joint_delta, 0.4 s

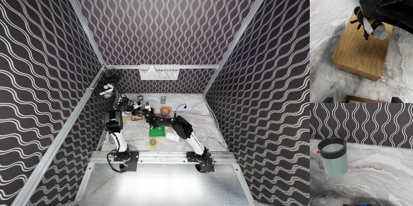R joints 58 134 94 18 47 16, 427 141 133, 96 14 -23, 15 -99 1, 8. L joints 7 111 75 -38 49 69, 410 222 89, 26 -72 -64, -94 -34 0, 58. Camera -126 58 887, 63 1 -78, 1 -100 -1

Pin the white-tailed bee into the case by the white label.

R498493494516478486492 L500500500500500500501
